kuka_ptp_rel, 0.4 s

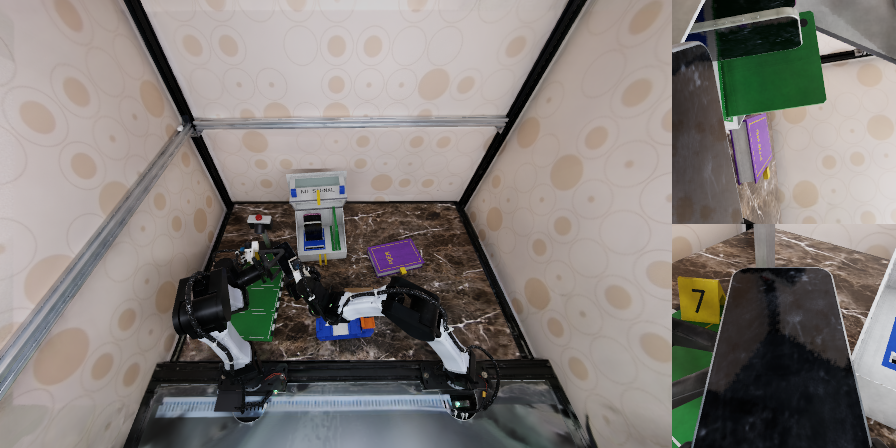R joints 67 128 77 29 32 10, 309 198 98, 79 52 -32, 56 -83 2, 71. L joints 19 100 23 68 72 -72, 338 247 144, 58 -81 -4, -12 -13 98, 95. Camera -130 60 887, 64 -1 -76, -1 -100 0

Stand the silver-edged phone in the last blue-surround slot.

R: PTP_REL {A1 -1.00, A2 -1.30, A3 -1.23, A4 0.07, A5 -0.44, A6 -0.14}
R: GRIP(60.2)
L: PTP_REL {A1 0.00, A2 0.00, A3 0.00, A4 -0.05, A5 0.00, A6 0.14}
